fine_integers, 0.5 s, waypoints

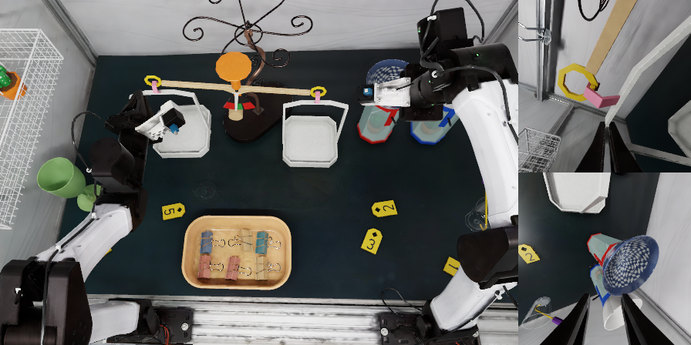R 431 -252 243, 41 0 -91, 91 0 41, 40. L 444 303 257, 100 1 4, 4 -38 -93, 4. Camera 9 0 876, 39 7 -92, 2 -100 -7
43142,-25195,24288,19953,19877,4282,3963,44433,30285,25664,-14506,9685,-15082,373

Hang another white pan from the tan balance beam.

43173,-25186,24355,20007,19812,4245,4004,44298,30379,23092,-14906,10065,-14803,0
